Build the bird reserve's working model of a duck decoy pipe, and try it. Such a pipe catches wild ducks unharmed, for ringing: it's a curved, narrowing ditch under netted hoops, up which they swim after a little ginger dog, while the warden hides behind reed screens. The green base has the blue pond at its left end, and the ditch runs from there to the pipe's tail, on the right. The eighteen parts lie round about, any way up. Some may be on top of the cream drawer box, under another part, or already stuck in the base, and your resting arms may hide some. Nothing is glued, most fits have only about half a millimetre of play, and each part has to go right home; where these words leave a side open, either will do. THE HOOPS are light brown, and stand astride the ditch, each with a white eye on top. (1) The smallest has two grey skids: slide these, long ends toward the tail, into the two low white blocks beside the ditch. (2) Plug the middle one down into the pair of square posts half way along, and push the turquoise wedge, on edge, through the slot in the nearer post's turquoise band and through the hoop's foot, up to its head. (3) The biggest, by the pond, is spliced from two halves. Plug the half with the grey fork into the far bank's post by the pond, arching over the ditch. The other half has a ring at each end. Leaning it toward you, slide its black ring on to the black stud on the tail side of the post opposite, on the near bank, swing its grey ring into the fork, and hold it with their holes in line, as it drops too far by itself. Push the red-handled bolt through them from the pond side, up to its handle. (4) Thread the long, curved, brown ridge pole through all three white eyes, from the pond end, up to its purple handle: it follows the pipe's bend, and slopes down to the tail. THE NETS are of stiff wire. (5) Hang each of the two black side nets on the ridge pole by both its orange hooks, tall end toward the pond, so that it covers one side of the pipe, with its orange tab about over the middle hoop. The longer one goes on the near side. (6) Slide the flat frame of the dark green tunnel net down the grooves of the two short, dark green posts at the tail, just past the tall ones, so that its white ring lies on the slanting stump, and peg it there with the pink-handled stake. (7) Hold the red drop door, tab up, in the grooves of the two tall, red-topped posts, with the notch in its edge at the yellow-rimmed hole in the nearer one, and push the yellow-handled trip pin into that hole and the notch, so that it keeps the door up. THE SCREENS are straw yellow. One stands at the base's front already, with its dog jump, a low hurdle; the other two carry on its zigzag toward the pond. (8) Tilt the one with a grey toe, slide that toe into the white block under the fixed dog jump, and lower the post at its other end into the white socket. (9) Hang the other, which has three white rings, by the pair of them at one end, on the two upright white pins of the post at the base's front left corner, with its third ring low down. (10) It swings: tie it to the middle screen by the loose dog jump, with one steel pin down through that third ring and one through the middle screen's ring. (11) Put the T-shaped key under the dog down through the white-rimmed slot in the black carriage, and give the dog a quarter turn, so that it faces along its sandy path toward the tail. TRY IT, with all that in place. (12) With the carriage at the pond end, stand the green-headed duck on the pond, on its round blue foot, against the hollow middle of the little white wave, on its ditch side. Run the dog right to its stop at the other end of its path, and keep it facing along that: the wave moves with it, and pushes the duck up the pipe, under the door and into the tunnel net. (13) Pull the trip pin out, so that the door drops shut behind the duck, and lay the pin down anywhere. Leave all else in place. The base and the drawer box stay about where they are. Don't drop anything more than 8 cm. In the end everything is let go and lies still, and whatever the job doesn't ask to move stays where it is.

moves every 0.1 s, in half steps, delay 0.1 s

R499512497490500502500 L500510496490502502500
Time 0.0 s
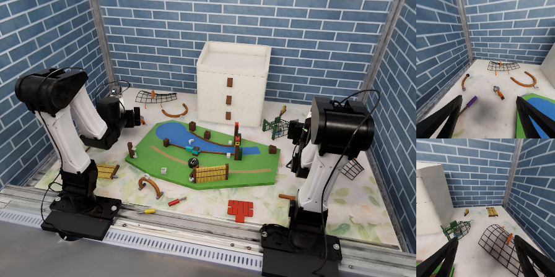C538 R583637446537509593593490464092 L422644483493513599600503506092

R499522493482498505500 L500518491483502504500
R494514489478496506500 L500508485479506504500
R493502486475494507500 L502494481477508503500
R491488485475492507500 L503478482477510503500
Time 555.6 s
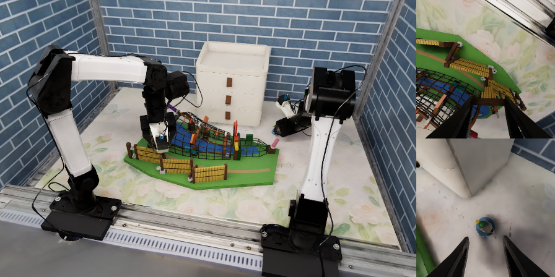C538 R569668479470574560587495550056 L460648426502600494403500474052

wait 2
L501506503503500499490
L503512503
L505518504503502497490
L503522503
L501526503
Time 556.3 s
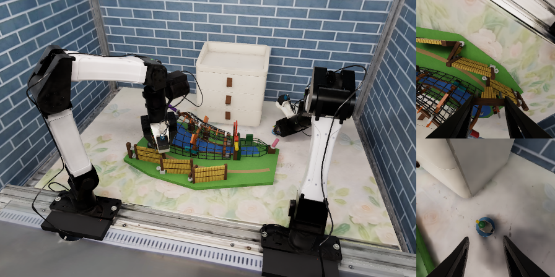C538 R569668479470574560587495550056 L461649427503600495403502474052

L503526503503502499490
L503524503
L500528500
L498528499502498501490
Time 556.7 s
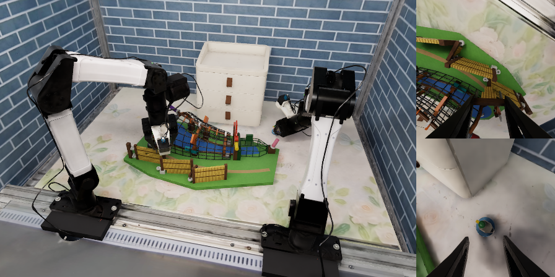C538 R569668479470574560587495550056 L462651427505600496404503474052

L494530498
L494530498501496503490
L496528498501494503490
L496528498501492503490
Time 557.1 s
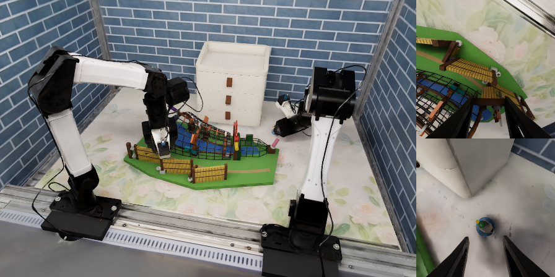C538 R569668479470574560587495550056 L461654427504600496404503473052

L496526498500492504490
L495526496498488504490
L493524495498482504490
L492522494498476504490
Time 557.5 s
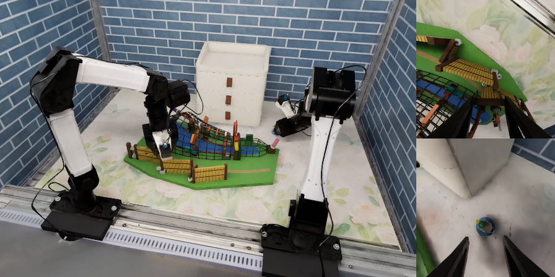C538 R569668479470574560587495550056 L461656427504600496405503469052

L493520495498474504490
L496518498498472504490
L496518498498472504490
L496516498501472503490
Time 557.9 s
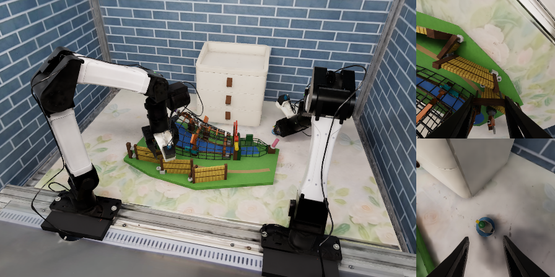C538 R569668479470574560587495550056 L461657427504600495410501457052

L496516498501472503490
L497516497501470503490
L497516497501470503490
L494516498499472502490
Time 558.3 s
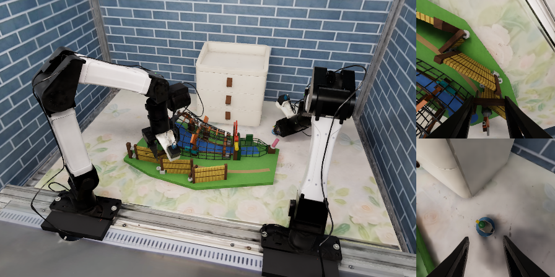C538 R569668479470574560587495550056 L462658427505600496416502446052

L494518498499472502490
L494518498499472502490
L496518498498472504490
L496516498500476504490
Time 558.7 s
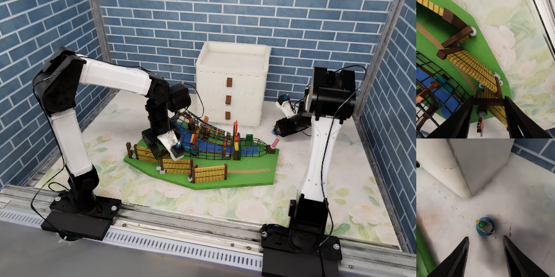C538 R569668479470574560587495550056 L462659426505600496423502436052

L496514498501480503490
L496512500502482501490
L496512500502484501490
L496512498501486503490
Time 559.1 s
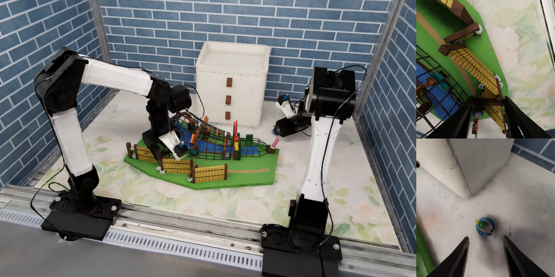C538 R569668479470574560587495550056 L462660426505600496429501430052

L496512498501486503490
L496512498501486503490
L496512500501486503490
L496514500501486503490
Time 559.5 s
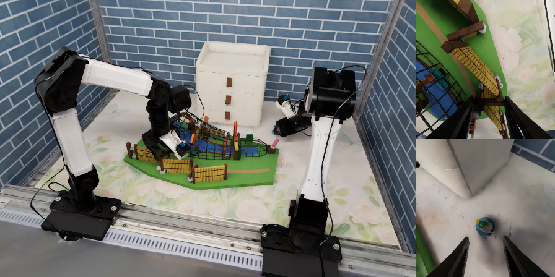C538 R569668479470574560587495550056 L462660426505600497434501425052

L496514500501486503490
L496514500501486503490
L494514498501488503490
L494514498501492503490
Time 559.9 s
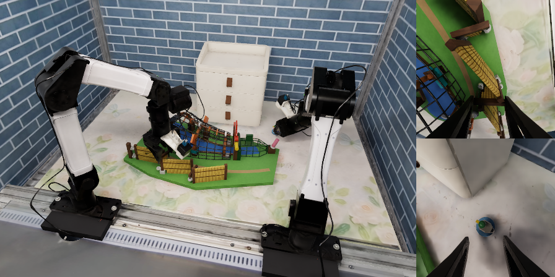C538 R569668479470574560587495550056 L463660427505600497438501421052

L494512498501494503490
L494512498
L494512498
L496510500
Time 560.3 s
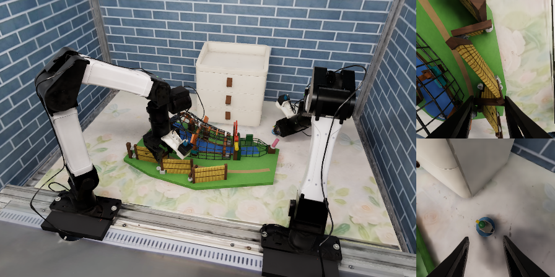C538 R569668479470574560587495550056 L462661426505600497440501420052

L497506501
hold
hold
hold
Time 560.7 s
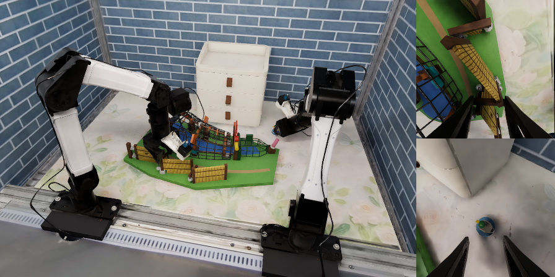C538 R569668479470574560587495550056 L462662426505600497440501420052

hold
hold
hold
L498504499
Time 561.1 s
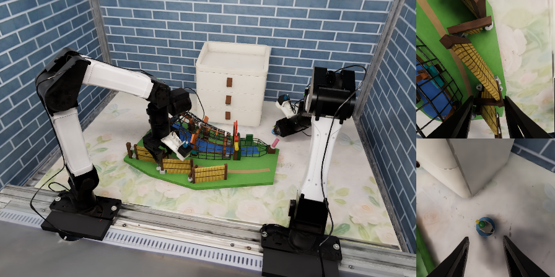C538 R569668479470574560587495550056 L462662426504600498440501420052

L498508499502498501490
L498510499
L500510500
L502508501
L502508501500498500490
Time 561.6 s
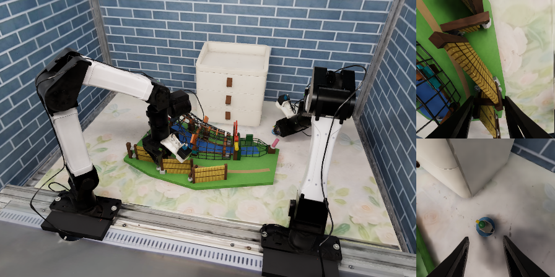C538 R569668479470574560587495550056 L462663426504600498441501419052

L500506500
hold
hold
hold
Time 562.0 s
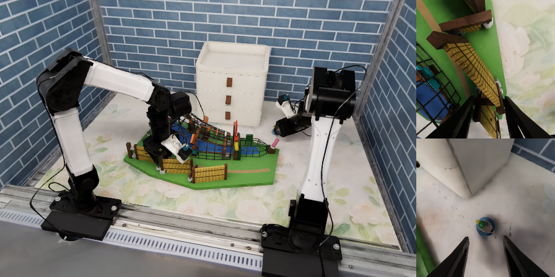C538 R569668479470574560587495550056 L462664426504600499441501419052

hold
L500506500
L499512502
L499516502
L496516500
L493514497499500502490
L491512496497500503490
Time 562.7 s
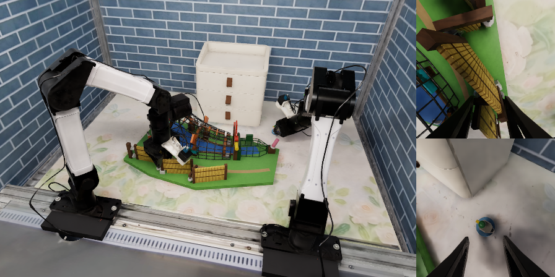C538 R569668479470574560587495550056 L462666426504600498441501419052

L491510496
L493510497
L493510495
L493510495
L493510495
L492510494
L493510495
L491510496
R496506509502502501500 L491510496
R494512519504504502500 L493510497
R491516525504504502500 L493510495
R492518523 L493510495
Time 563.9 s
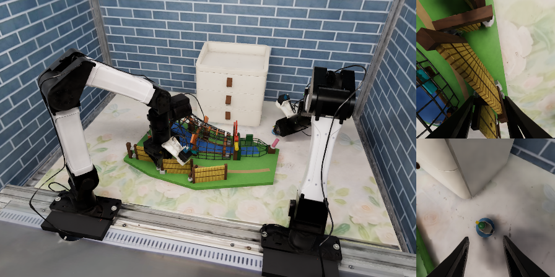C538 R569667480470573562587494549056 L462666426504600498441501419052

R493526521 L493510495
R496534520 L493510495
R496540520 L492510494
R495540522 L493510497
